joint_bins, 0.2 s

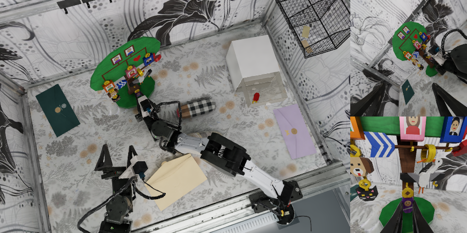R joints 46 147 93 59 35 -2, 518 86 116, 98 17 7, 18 -98 -1, 19. L joints -30 48 23 24 -19 44, 307 194 264, 98 -18 -1, -13 -69 -72, 91. Camera 116 69 1112, 27 -9 -96, -31 -95 0

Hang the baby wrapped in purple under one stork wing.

127 129 130 127 127 128 0 128 128 128 128 128 128 255
